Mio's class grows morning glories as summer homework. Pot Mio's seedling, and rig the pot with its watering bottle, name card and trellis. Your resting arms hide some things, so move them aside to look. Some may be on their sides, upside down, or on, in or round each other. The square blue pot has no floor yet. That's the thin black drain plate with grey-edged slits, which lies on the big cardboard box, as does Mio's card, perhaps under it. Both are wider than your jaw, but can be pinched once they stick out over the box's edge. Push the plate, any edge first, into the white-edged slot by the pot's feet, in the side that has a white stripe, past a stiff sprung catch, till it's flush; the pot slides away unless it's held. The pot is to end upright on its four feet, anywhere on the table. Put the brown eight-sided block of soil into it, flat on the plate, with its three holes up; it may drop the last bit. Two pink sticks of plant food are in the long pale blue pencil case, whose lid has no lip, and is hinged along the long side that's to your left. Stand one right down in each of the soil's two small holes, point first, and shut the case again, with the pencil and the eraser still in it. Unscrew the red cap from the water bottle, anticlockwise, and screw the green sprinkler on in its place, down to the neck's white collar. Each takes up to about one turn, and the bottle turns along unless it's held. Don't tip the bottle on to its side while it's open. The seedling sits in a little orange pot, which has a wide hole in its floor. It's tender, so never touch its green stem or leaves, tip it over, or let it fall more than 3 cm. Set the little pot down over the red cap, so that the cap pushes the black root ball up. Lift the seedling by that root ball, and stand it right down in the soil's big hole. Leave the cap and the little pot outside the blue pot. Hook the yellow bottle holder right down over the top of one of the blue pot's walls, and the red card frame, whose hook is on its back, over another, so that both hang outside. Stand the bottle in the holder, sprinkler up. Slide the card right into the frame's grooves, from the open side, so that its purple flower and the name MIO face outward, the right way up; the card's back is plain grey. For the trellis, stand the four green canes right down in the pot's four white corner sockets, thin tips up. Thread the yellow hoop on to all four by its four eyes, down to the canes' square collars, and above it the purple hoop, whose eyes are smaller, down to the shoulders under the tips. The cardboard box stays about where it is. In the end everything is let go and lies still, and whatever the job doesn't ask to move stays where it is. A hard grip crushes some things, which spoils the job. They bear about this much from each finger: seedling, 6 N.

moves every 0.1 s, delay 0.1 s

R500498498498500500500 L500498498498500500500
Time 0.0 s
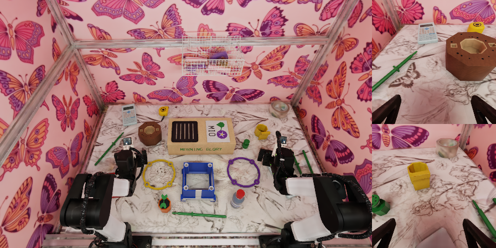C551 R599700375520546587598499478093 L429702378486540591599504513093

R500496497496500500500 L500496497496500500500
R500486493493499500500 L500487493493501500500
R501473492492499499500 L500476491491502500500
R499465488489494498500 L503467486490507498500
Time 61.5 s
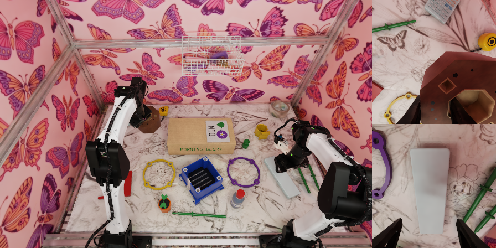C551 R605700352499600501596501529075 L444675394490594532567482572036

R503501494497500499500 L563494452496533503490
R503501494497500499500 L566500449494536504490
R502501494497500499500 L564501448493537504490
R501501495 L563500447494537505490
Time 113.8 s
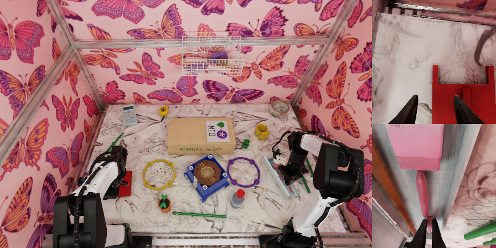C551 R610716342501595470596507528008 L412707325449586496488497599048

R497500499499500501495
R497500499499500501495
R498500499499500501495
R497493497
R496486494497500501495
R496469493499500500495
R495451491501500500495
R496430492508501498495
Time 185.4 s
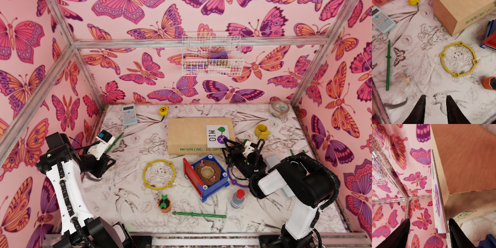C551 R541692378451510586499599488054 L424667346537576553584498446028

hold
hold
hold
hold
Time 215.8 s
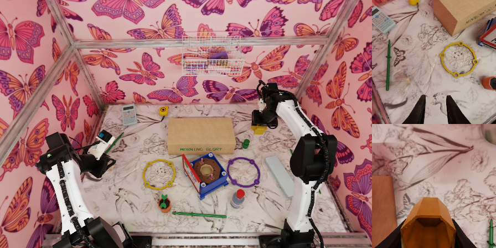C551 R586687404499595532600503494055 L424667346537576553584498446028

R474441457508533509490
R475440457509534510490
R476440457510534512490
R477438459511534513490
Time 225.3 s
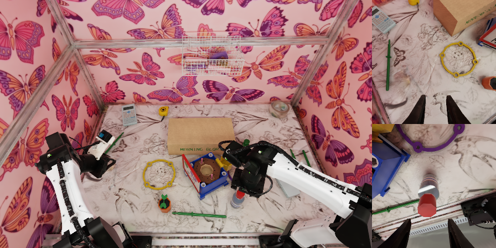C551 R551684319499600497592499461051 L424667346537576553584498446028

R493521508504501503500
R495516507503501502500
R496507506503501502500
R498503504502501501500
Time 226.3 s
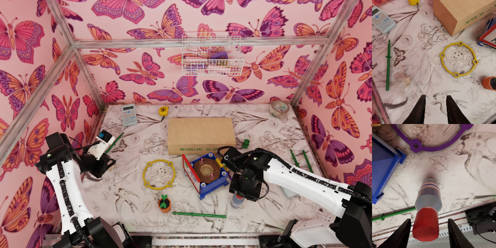C551 R550692320499600498592500461051 L424667346537576553584498446028

R499500503
R500500502
hold
hold
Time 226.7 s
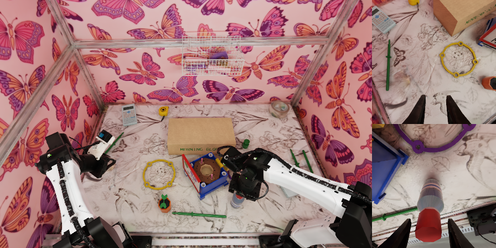C551 R550692320498600498592501461051 L424667346537576553584498446028

hold
R501500501500501499460 L506499499501501499540
R501500501500501500460 L512499498502502499540
R501500500500500500468 L528498494505506498524
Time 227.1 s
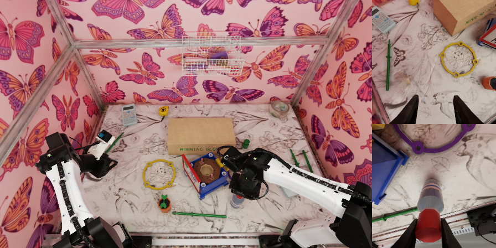C551 R550692320498600499592501460032 L424667346537576553584498446046

R501500500500500500472 L542498491507509496500
R502494498499500499472 L553497489509511495500
R504488496498500498472 L556496489511511494500
R507476493495507500490 L556495490511510494500
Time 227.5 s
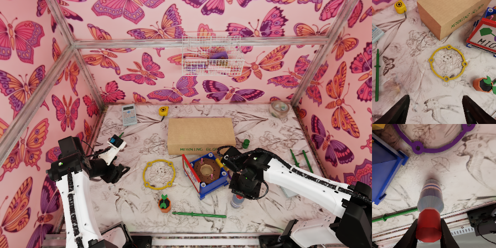C551 R550692320498600499592501460028 L434668343542573554579500439070

R508464490493515503490 L554494492512509494500
R503465492492525509490 L552493495512507494500
R501470492491532513490 L549494498512505495500
R501480491489536515490 L546493500511502495500
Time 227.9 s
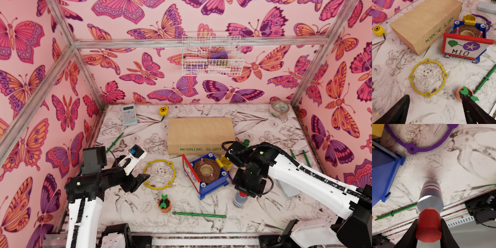C551 R552684319495600495585502447028 L457667336556564553566504425070

R499485491488538515490 L544492503511500494500
R499490491487539516490 L544490504512498493500
R499494489486539516490 L545487505513497492500
R500497490486540516490 L548484505513498490500
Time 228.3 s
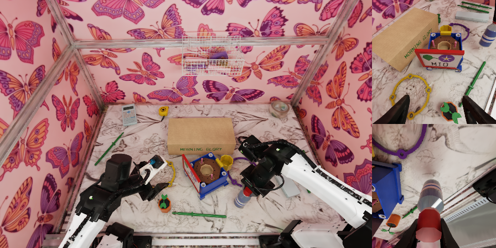C551 R555681317481598493558505418028 L476668330566558548555506417070

R498496492487539516490 L551481505513498488500
R496496494489534515490 L554482504513500485500
R495496495490528513490 L558484501512502484500
R494496497493518509490 L559487500511504481500
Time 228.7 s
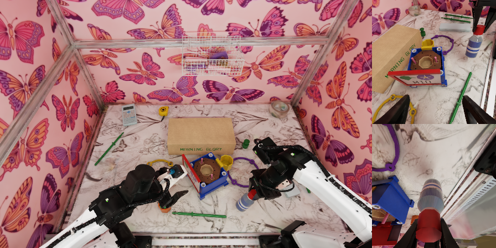C551 R558682314469595493522500403028 L494668324575550543546508411070

R494496498496510507490 L560487497511506478500
R493495499498505506490 L557490496509507475500
R492495499498502506490 L554491494508508473500
R492495499498501506490 L548491494507508472500
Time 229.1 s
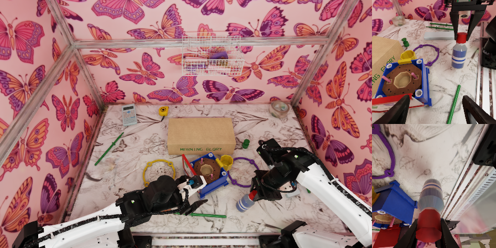C551 R559683313467594494511497401028 L511676320583543535536506407070

R492495499498501506490 L544492493507508472500
R492495499499500506490 L541488493507508472500
R493495499499500505490 L539487492506508472500
R494496500500500504490 L537486492506508473500
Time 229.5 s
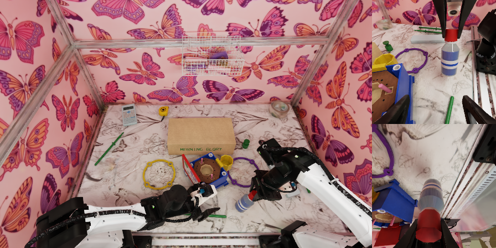C551 R558682313465593493510497401028 L524689317590534527528502404070

R496497500 L535487490505508474500
R498498501 L527490492504506479500
R499498501 L519494494502504485500
L510489497502502489500
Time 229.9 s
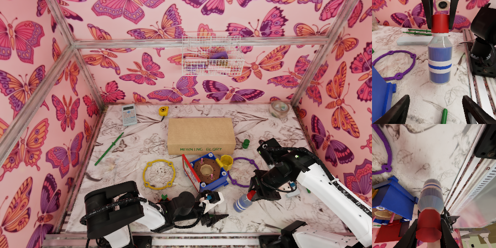C551 R557682313462592493510496401028 L533699314594527520521498402070

L506489498502501493500
L505486499502500494500
L504487499502500494500
L504487500502500494500
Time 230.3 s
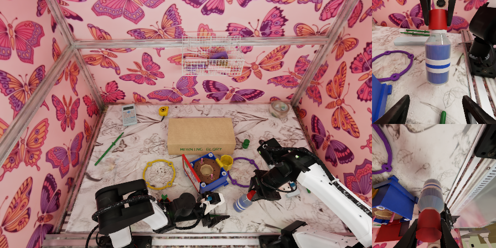C551 R557682313462592493510497401028 L534700314595525518520497402070

L504487500502500494500
L504487500502500494500
L504487500502500494500
L503488500502500495500
L503491500502500496500
L502494500
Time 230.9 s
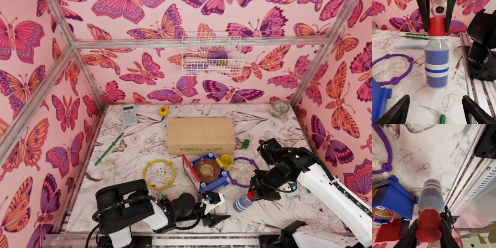C551 R557682313462592493510497401028 L534698314596522518519497402070

L501497501
hold
hold
hold
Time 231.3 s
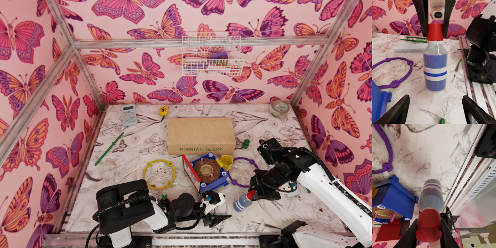C551 R557681313462592493510497401028 L535696314596519518519497402070

hold
L505503503500498501500
L511504505499498502500
L521506507499498502500
L528508508499498502500
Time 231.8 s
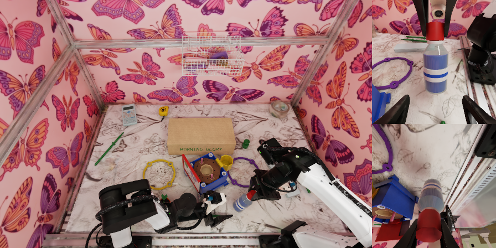C551 R557681313462592493510497401028 L537697314596519519519497402070

L529511507498498503500
L528512506498499503500
L522509505
L518508505
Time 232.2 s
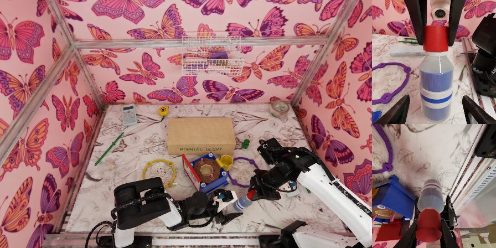C551 R557681313462592493510497401028 L546698316596519519520497402070

L510508502
L504507501
L501506500
L500506500
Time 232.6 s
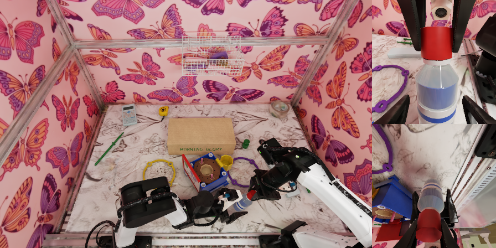C551 R557682313462592494510497401028 L551699317596519519520497402070

L500505500
L500505500
L500504500
L500502501
hold
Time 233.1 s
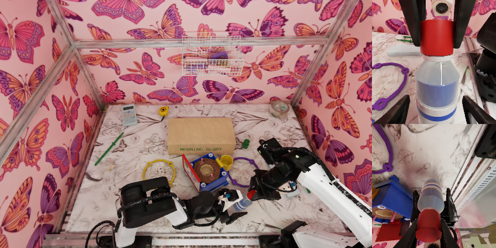C551 R557682313462592494510497401028 L550700317596521519520497402070

hold
hold
hold
hold
L500499500501500499460
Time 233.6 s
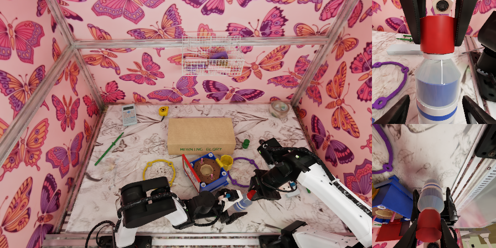C551 R557682313462592494510497401028 L550700317596522519521496402070

L500499500501500499460
L500499500501500499460
L500499500500500499460
L500499500500500499460
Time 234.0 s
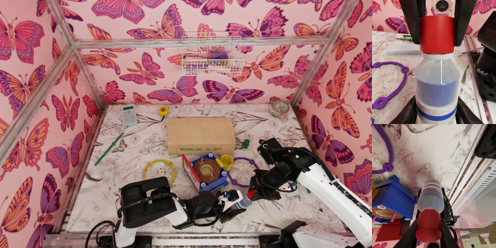C551 R557682313462592494510497401028 L550700317596522519521496402047

L500499500500500499460
hold
hold
hold
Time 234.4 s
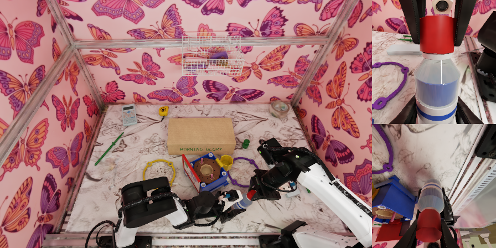C551 R557682313462592494510497401028 L550700317596522519521496402047

hold
R501500500503490500490
R501500500507481501490
R501500499515462503490
R501500499521446504490
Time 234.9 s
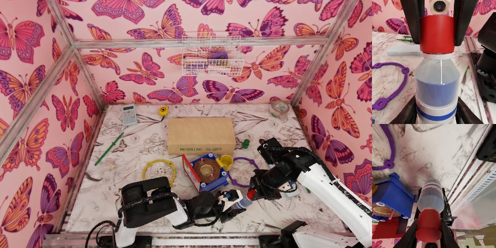C551 R557681314462592494519501402028 L550700317596521520521496402047

R501500499526434505490
R501500500529428505490
R501500500530424506490
R500500500531423506490
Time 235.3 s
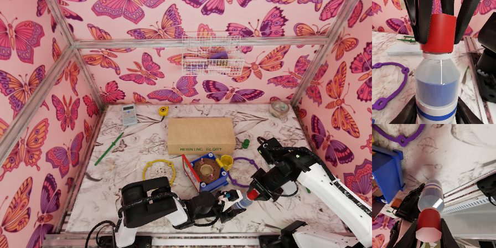C551 R558681315462592492569523432028 L550700317596521520521496402047

R500499500531422506490
R500499501531422506490
R500499501531421507490
R499499501531421507490
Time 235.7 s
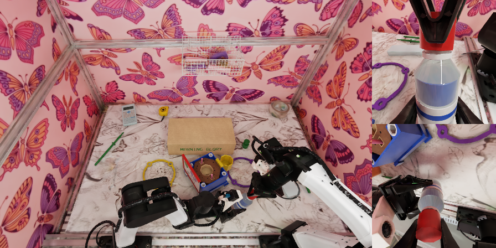C551 R557681316463593491593537503028 L551700317596521520521496402047

R499499501531421507490
R499499501531421507490
R499499500531421507490
R498499500531421507490
